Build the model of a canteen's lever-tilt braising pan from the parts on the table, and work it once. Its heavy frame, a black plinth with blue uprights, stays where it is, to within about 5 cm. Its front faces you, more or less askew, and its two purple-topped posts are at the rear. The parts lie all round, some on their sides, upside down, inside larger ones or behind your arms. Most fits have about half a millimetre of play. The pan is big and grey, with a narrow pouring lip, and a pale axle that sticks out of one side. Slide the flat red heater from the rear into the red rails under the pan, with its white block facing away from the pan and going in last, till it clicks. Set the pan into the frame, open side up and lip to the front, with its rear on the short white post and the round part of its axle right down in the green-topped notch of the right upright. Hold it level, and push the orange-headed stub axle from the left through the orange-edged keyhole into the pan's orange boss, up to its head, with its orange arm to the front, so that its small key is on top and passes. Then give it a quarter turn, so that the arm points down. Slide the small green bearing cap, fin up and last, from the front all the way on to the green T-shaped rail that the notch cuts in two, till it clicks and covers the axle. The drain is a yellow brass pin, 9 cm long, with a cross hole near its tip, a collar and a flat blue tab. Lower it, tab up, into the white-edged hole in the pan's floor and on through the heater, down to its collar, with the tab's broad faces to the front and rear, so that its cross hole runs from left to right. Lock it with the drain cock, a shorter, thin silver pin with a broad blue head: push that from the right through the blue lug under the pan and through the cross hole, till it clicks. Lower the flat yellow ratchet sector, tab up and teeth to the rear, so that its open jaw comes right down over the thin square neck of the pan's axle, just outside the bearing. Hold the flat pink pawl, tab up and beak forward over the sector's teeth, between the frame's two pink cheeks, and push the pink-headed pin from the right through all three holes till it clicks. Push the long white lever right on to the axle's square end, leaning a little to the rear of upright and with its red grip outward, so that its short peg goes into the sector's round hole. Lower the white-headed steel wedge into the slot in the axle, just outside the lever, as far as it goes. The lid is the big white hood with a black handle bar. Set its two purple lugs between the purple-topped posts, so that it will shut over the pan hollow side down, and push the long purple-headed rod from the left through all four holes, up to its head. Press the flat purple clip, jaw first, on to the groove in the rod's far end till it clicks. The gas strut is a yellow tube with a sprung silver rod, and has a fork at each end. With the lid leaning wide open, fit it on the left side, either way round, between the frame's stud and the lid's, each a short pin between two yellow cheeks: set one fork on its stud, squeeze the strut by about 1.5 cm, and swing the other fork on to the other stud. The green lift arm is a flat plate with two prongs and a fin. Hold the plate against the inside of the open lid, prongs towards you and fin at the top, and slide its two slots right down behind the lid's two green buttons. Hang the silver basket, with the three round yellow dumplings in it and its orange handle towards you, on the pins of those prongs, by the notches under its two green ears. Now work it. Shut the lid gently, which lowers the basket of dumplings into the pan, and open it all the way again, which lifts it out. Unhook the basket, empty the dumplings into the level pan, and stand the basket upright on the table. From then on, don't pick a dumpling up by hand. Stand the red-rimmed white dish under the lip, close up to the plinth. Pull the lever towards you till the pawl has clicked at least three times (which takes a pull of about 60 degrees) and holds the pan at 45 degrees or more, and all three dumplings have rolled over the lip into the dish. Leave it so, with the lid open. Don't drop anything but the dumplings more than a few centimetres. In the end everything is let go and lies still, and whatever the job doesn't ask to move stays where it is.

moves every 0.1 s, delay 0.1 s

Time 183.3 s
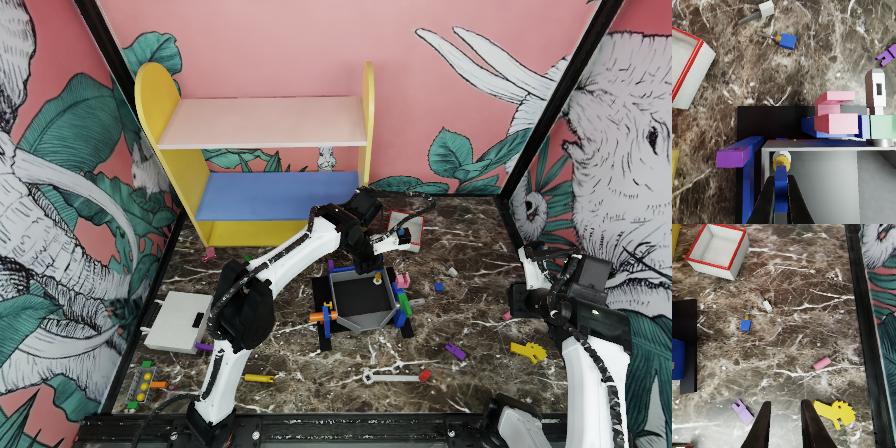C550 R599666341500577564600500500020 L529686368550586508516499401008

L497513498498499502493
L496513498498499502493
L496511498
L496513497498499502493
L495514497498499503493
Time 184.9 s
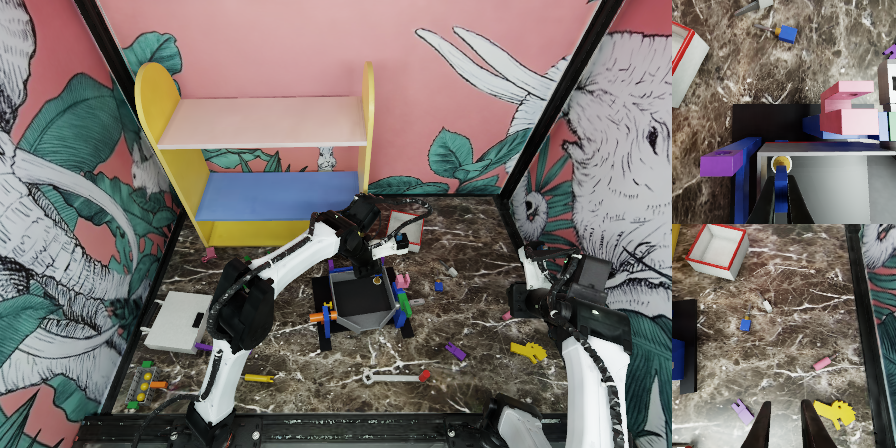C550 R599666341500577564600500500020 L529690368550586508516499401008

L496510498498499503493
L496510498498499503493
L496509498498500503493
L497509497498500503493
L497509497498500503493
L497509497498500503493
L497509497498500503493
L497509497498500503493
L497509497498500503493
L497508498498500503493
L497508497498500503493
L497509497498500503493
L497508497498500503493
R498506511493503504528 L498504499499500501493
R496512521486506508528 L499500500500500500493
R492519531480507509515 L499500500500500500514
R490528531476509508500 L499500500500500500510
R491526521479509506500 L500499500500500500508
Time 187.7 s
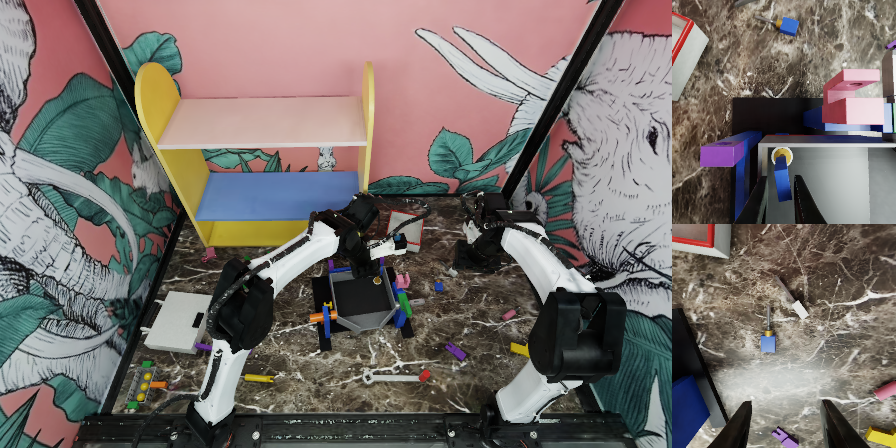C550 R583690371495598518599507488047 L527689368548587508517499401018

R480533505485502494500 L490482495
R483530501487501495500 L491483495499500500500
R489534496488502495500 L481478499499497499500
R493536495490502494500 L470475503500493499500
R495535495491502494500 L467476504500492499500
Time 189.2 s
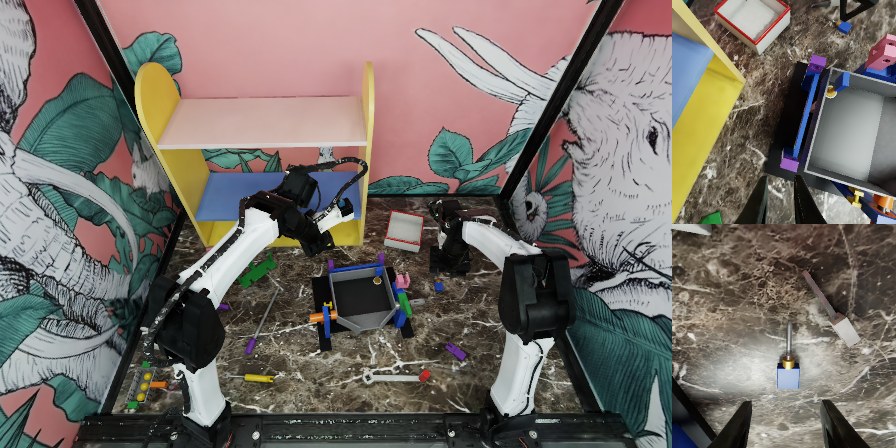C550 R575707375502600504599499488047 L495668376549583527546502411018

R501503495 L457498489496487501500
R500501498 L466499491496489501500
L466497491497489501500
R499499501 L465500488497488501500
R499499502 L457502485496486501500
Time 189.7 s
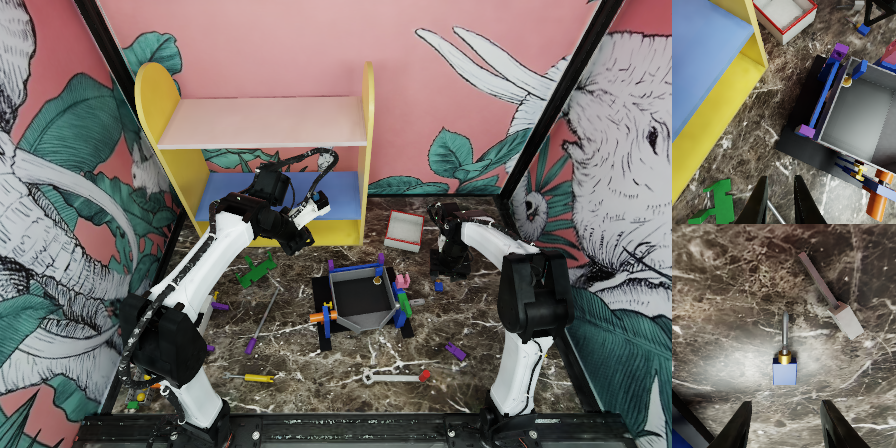C550 R575708373503600501599498488047 L484665375546582533556502417018

R499499502 L465501488497488501500
R500499502 L466500487498488501500
R500499502 L465503484497487501500
R500499502 L458505481497485501500
R500499502 L466504487497488501500
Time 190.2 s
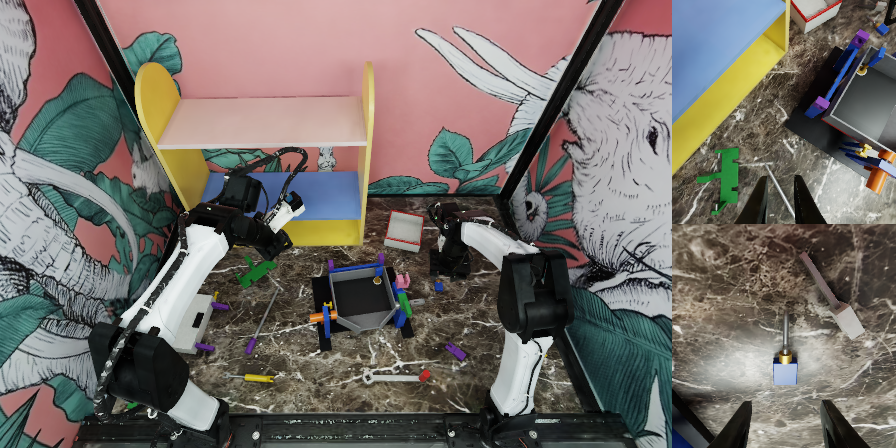C550 R575708373503600501599498488047 L470662371542581541569501427018

R500499502 L468504484498488500500
R500499502 L467507481497487500500
R500499502 L461509477497484500500
R500499502 L458505476498482500500
R500498501 L460506474499482499500
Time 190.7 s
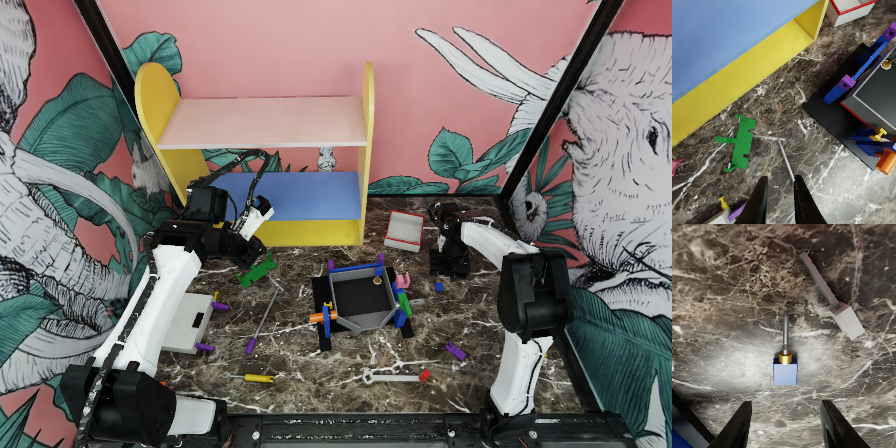C550 R575708373503600501599498488047 L455660365535580549581501441018

L463509474498483499500
L464513472497482499500
L465514472498482499500
L470516473497483499500
L472516473498483499500
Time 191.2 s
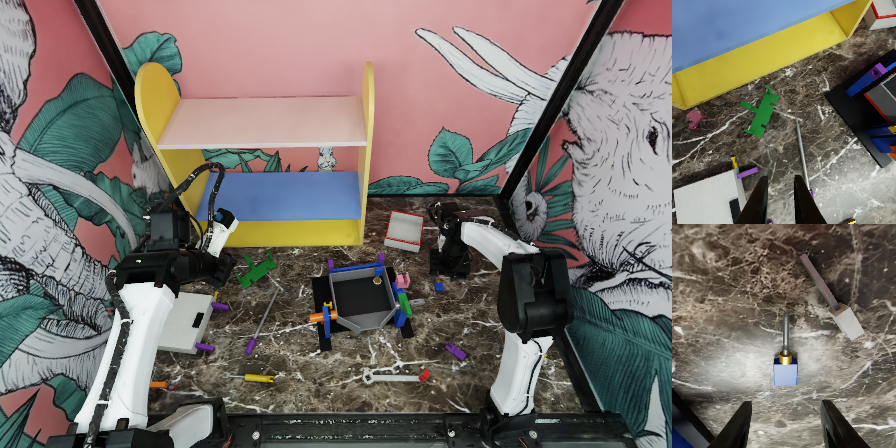C550 R575708373503600501599498488047 L440660355524577559592501461018

L476516475498485499500
L478518477497486499500
L482516481497488499500
L486516484497490499500
L488517486496491500500
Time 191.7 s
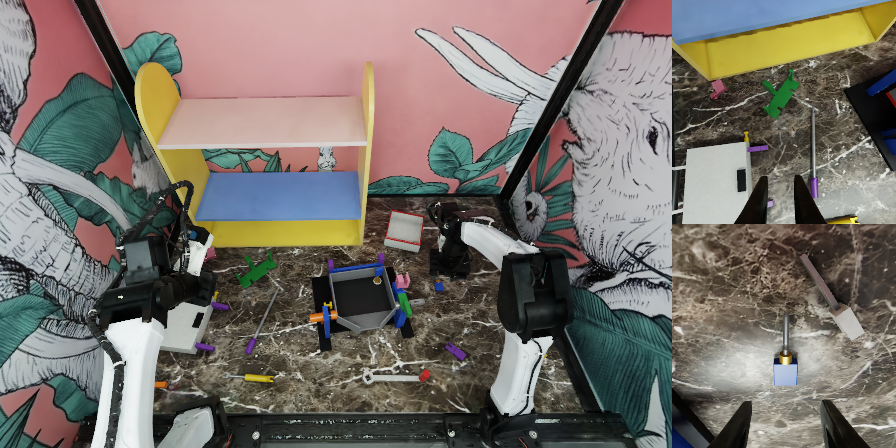C550 R575708373503600501599498488047 L432661347514575564598501478018

L490516487496493500500
L491515489496493500500
L491516489496494499500
L492516489496494499500
L493516489496494499500
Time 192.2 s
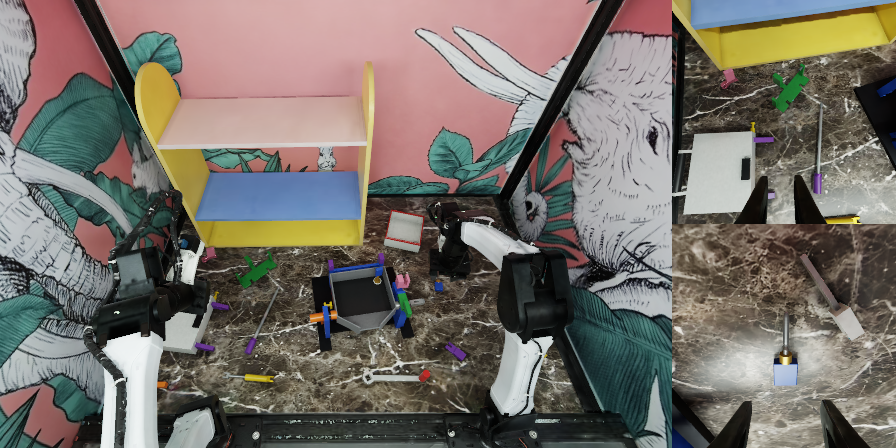C550 R575708373503600501599498488047 L428663343509575566599501486018

L496515491496496499500
L497514493496497499500
L497513495496497499500
L498513496496498499500
L499512496496498499500
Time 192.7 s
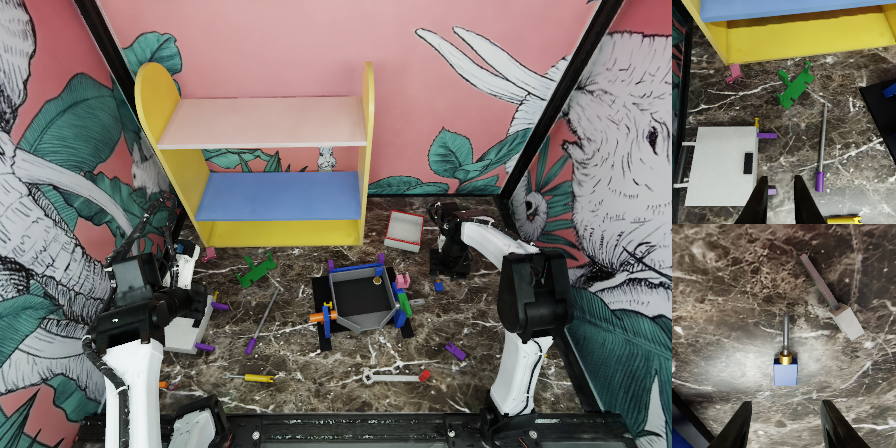C550 R575708373503600501599498488047 L427663341507574566599501489018

L499512496496498499500
L499510497496498500500
L499506498
L499503499
L500503499
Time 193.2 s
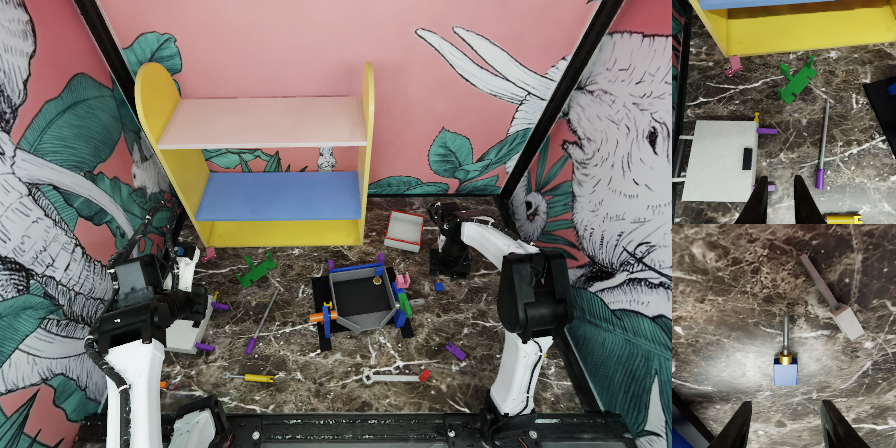C550 R575708373503600501599498488047 L426666341506576565600500491018

L500502499
L501502499
hold
hold
hold
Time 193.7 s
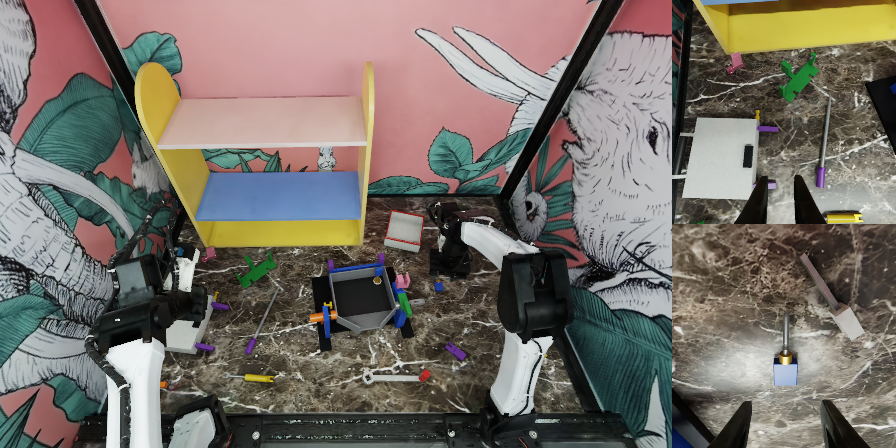C550 R575708373503600501599498488047 L426666340505577564600500492018

hold
R500508501501500501500
R501514501
R501519501502500501500
R501522500
R501518500
R501516501
R501517500
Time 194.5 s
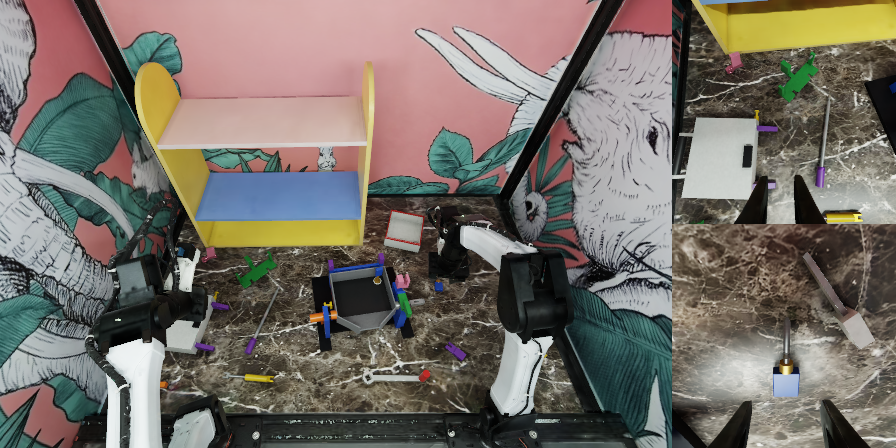C550 R575711374502600503599498488047 L426666340505577564600500491018

R501520498
R501521497499500501500
R501523497
R501522497
R502518498
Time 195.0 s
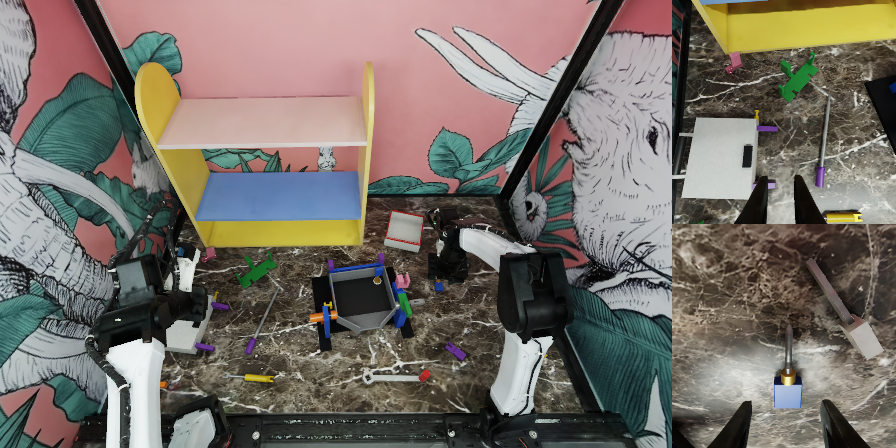C550 R575713374502600505599499488047 L426666340505577564600500491018

R502517497
R502517495497500501500
R502517494496500500500
R502517494496500500500
R502514495496500500500
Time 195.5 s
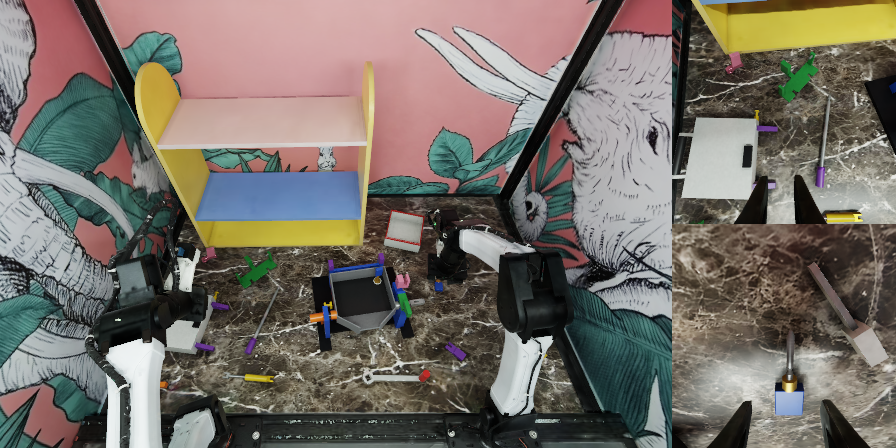C550 R575715375501600505599499488047 L426666340505577564600500491018

R501508497
R501502500
hold
hold
hold
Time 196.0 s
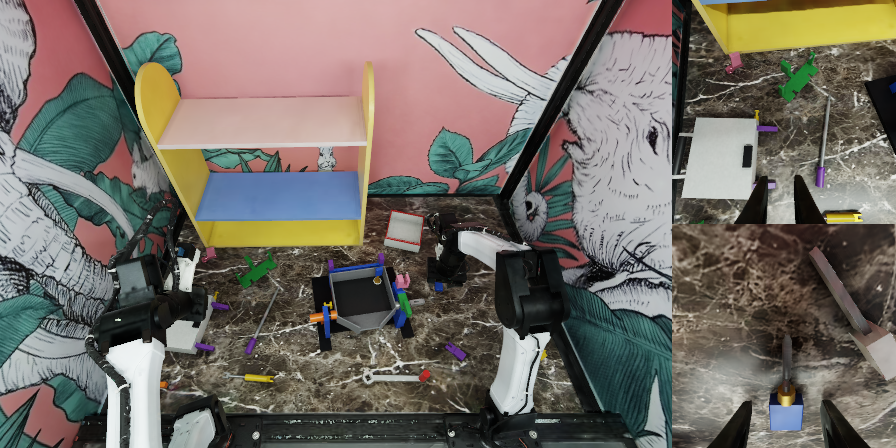C550 R576718374501600503599499488047 L426666340505577564600500491018

hold
hold
R500500500500500500460
R500500500500500500460
R500499500501500500472
R500500500500500500480
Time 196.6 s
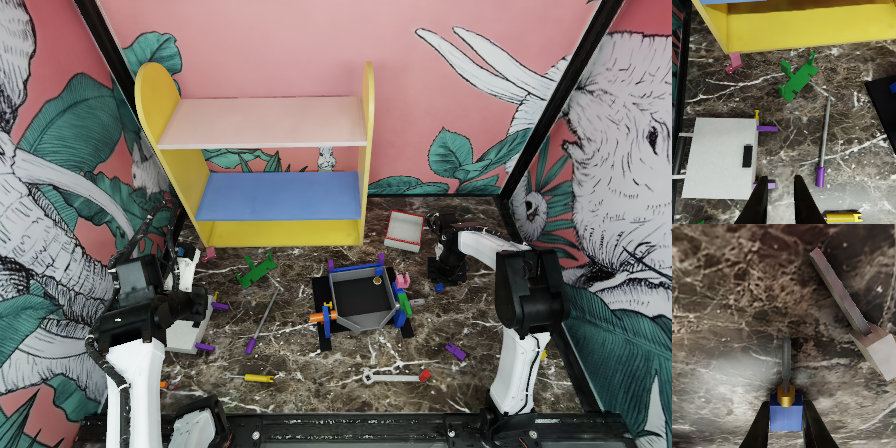C550 R576718374501600503599499488021 L426666340505577564600500491018

R500500500500500500480
R500500500500500500480
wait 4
R500492496499500500490 L514502501497506494510
R501484492497500500490 L529504502494511488510
R497471488498496497490 L538503503492514484506
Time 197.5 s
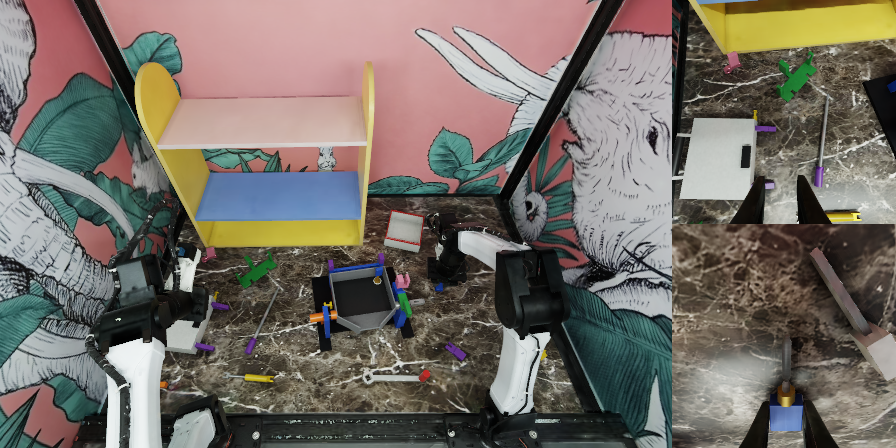C550 R576718373501600502599499488021 L429668340511578562599497487027

R492458487500492494490 L540499503491515483500
R490452490503490493490 L533494503494512486500
R485447488507487491490 L533491500494511486500
R483448485509484490490 L534491499493511486500
R486455482508485489490 L532492499493510486500
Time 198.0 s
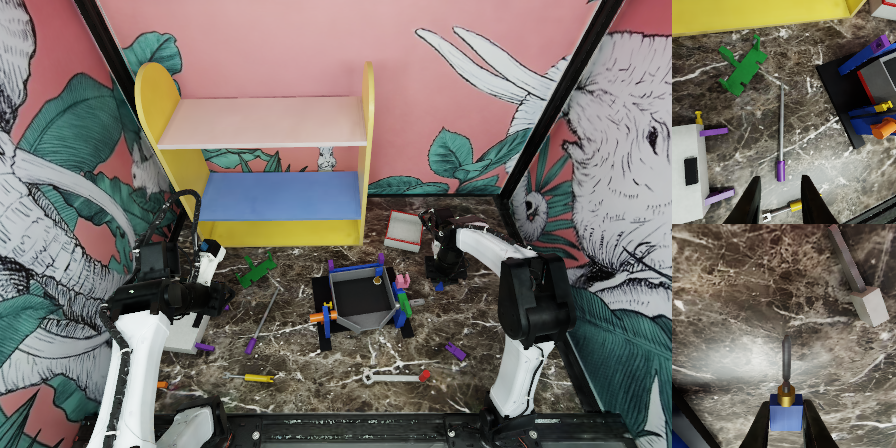C550 R572707369506600502600494497021 L441670342532582548594479473027

R487458477507484489490 L534493498491510486500
R489462473506484488490 L535492496490510485500
R492467474505486488490 L532490497491509486500
R492466473507485488490 L534490495490510485500
R492465471508484488490 L536490494488510485500
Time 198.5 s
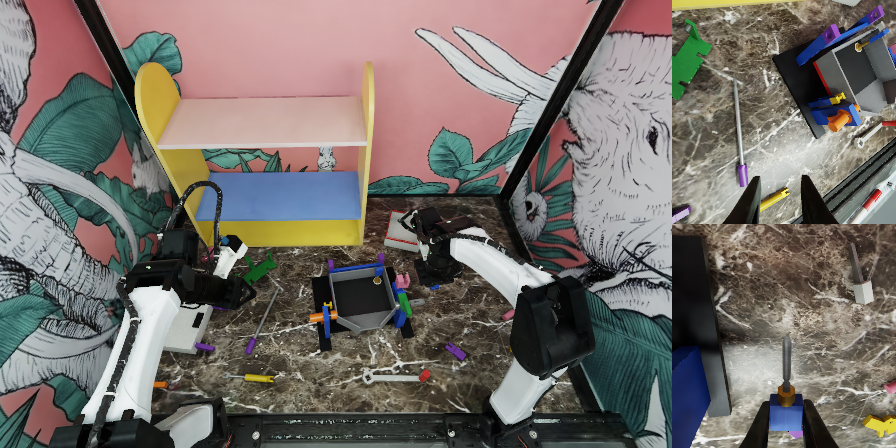C550 R564694362514598513597484517021 L453671342550580532585461465027

R495470475508487489490 L532490494489509486500
R493469474510486489490 L533489493487509486500
R492469474511484488490 L536488490485509485500
R496476479509488490490 L529488492489507487500
R493475480511486491490 L531488490487507487500
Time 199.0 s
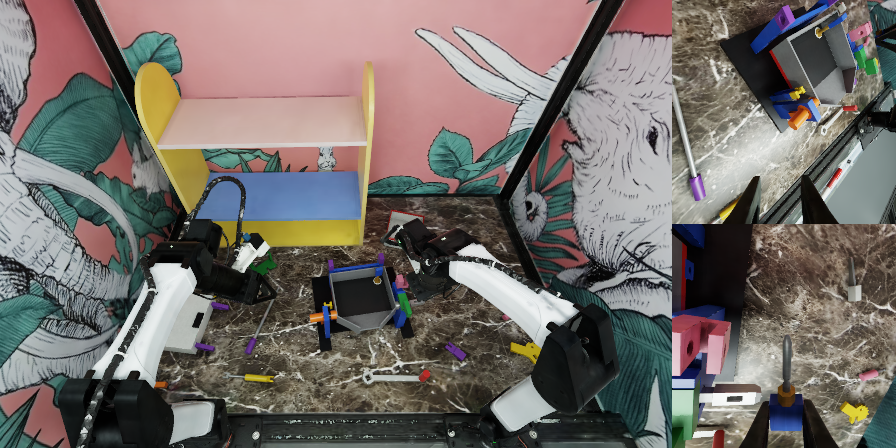C550 R557684351519595526589472535021 L466670341565575512573444461027

R492477479513486490490 L533487489484508486500
R487477475515482490490 L540486488481510484500
R483475474517480491490 L543486486478510484500
R485477478518481492490 L542485484476509484500
R485478481519482493490 L541483483476508485500
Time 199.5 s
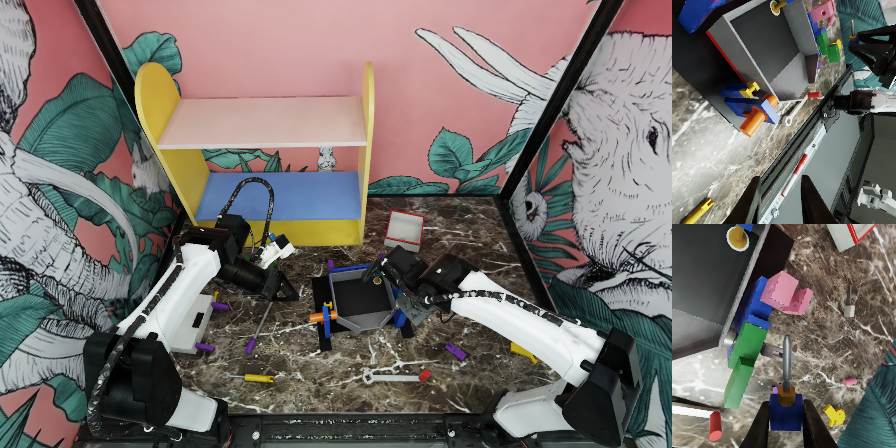C550 R550678341518589542575460552021 L479670338575565489559427465027

R484481482520482494490 L541482484475508485500
R482481483521482495490 L540482483473507486500
R480482484522482497490 L540482484472506487500
R478482484522482499490 L540482484471505489500
R478484482522482500490 L541483485471505490500
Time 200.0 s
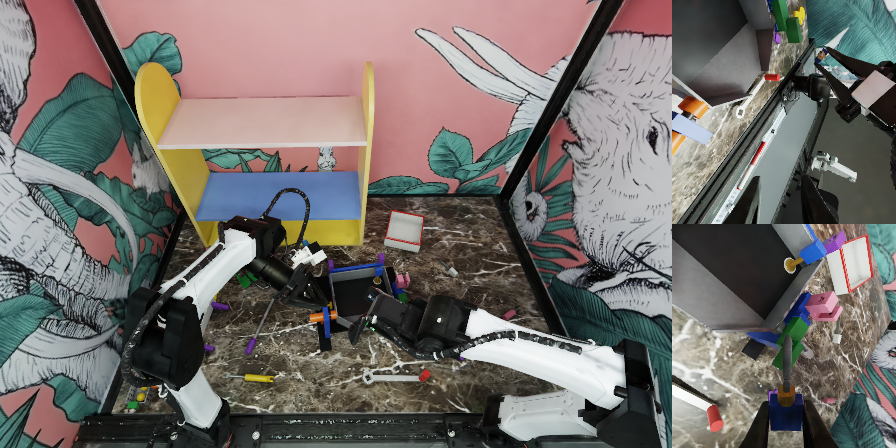C550 R541675330509578561554444563021 L495668333580547462544412481027

R479485481520483501490 L540484487472504491500
R485485488516489502490 L528486491478501493500
R488486491514491503490 L523488491480500496500
R490487491513492504490 L519489491482500498500
R491489489513492504490 L519492491482501499500
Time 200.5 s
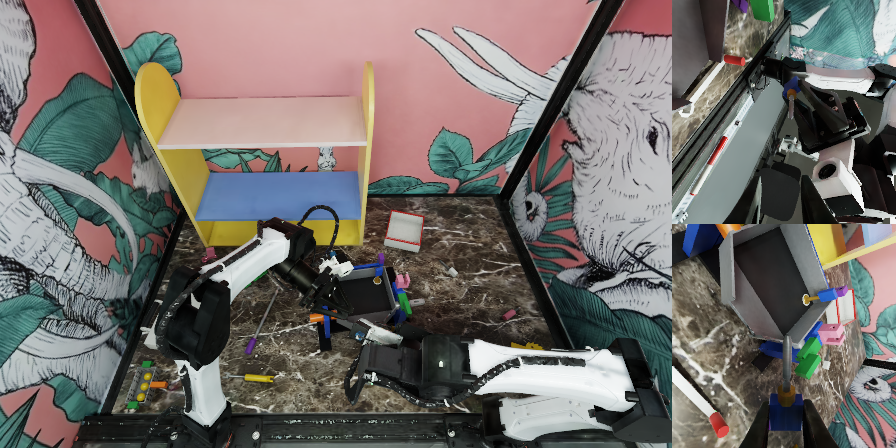C550 R534675321496569572538434565021 L508667328579531447536407500027

R491488490512492504490 L518495491483501500500
R494487496510496505490 L513494494486500500500
R497487501508499506490 L510492496490499500500
R499487503507500506490 L509492497493498499500
R500488503506501505490 L509493497495499499500
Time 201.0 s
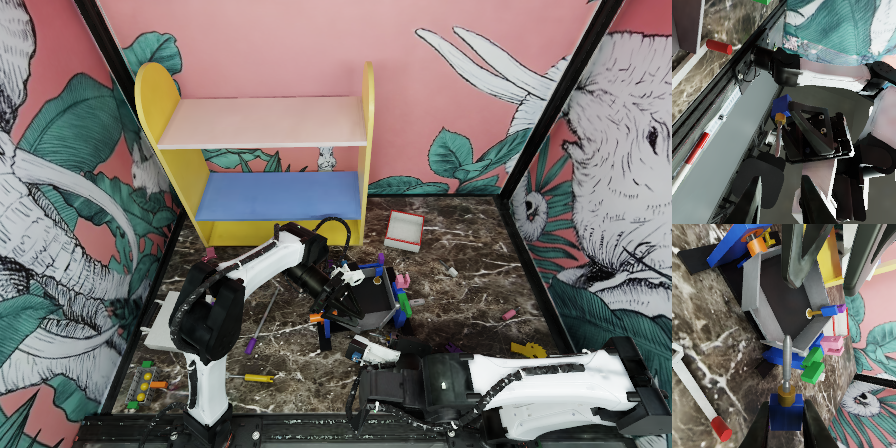C550 R531675317489564576531430564022 L514668325577525441537408510027

R500489503506501505490 L509494496496499498500
R500489502506500504490 L508495494496499498500
R500491502504501504490 L507495494496499498500
R500493502503501503490 L504492495497498498500
R500497501 L501489497497498498500
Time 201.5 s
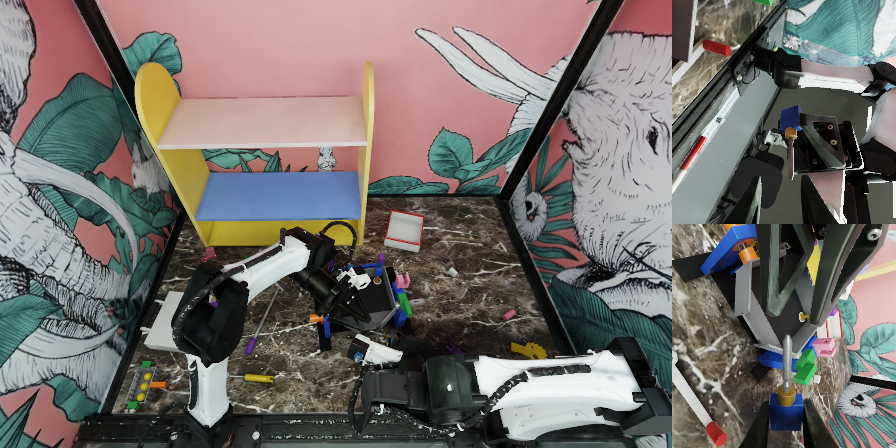C550 R531672318487560579533428561022 L517670324577524440537408510027

L500487497497498498500
L499487498497499498500
L499488497497499498500
L499489497498499498500
L499491498
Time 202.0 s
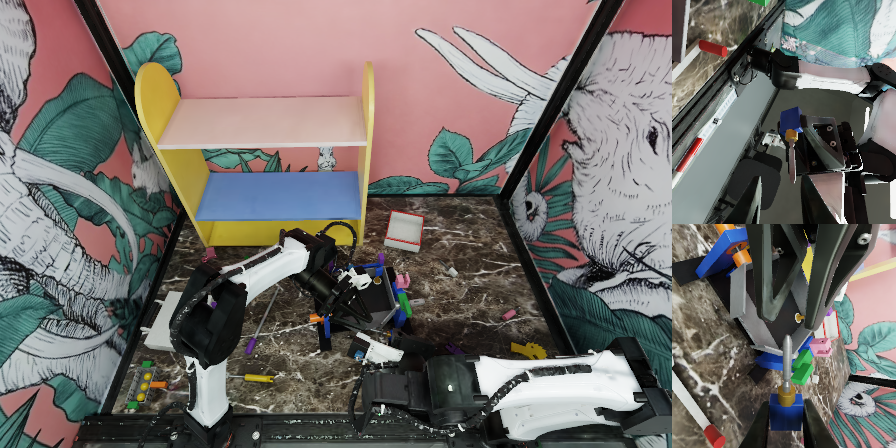C550 R531672318487559579535428560022 L517668323578523441536407512027

L499495498
hold
L499503500
L499503500
L499503500
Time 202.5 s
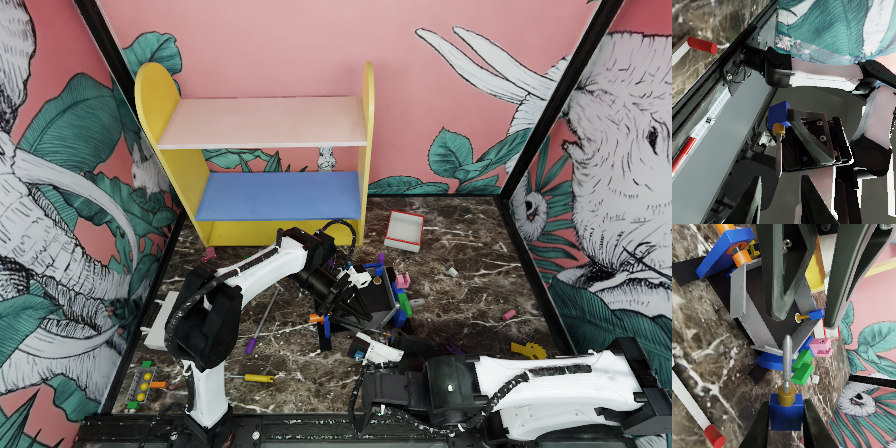C550 R531672318487559579535428560022 L517666323578521442535407512027

L500503500
L500503501
L500503501
L500502501
L501502501
L501502501
L507503497500502500500
L512504493500503499500
L516505491500503499500
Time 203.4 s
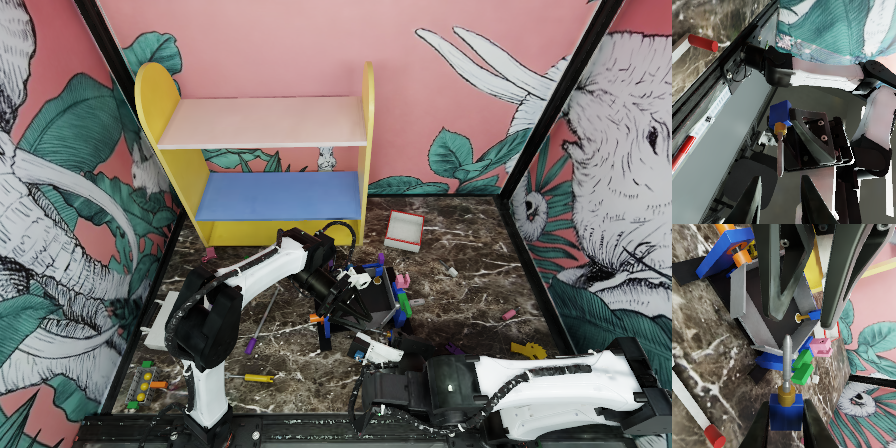C550 R531672318487559579535428560022 L518667322578521441535407512027

L516506491499503499500
L511504496
L510501498
L509501498
L510501496
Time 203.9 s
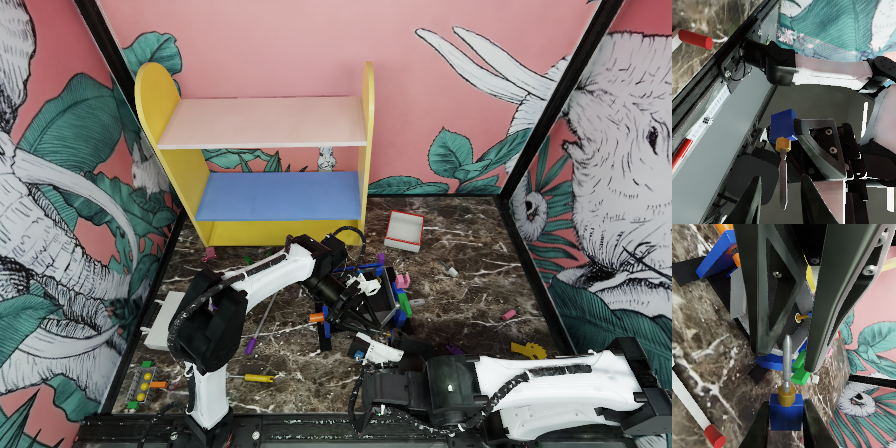C550 R531672318487559579535428560022 L522669319576521438536407513027

L510498495
L510495495502500497500
L508492496503500496500
L506490498503500496500
L504490500503500496500
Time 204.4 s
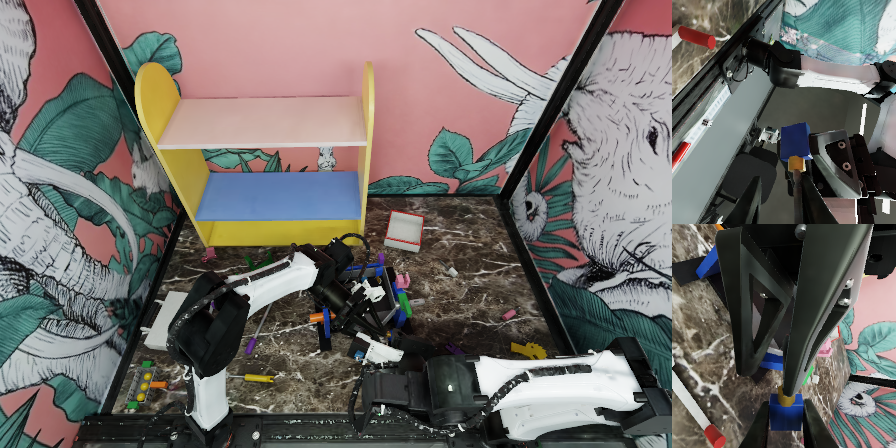C550 R531672318487559579535428560022 L524671317575521438537408514027

L503491500502500496500
L502491499502500497500
L502491499502501497500
L501492499502501497500
L501494499
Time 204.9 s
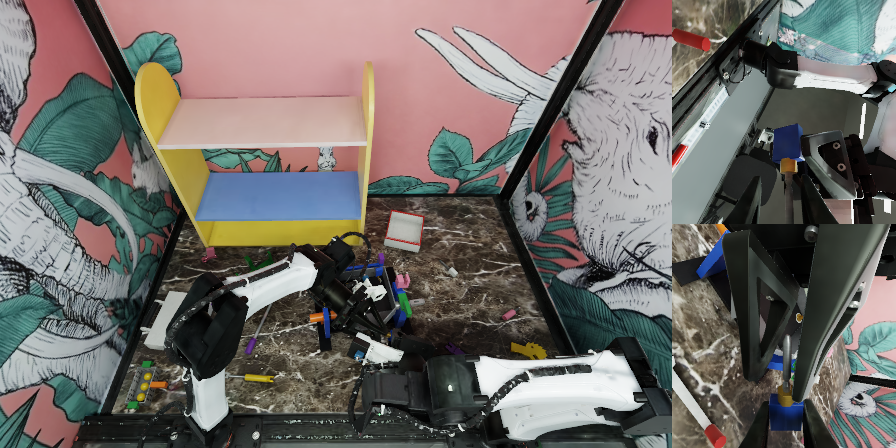C550 R531672318487560579535428560022 L525670317576520438536408514027

L501495500
L501496500
L501497501
L501498501
L501498501
